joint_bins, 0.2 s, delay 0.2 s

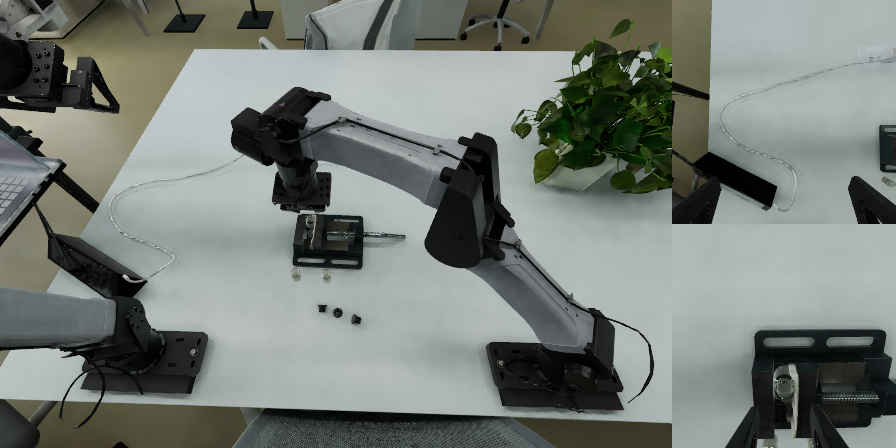R joints 61 147 146 -84 10 62, 272 81 90, 20 -1 -98, -2 -100 0, 38. L joints 12 77 98 -83 5 11, 280 395 318, 48 1 -87, 0 -100 -1, 95. Camera -83 5 563, 56 3 -83, 3 -100 -1

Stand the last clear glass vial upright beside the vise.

128 126 116 140 128 128 102 128 128 128 128 128 128 255
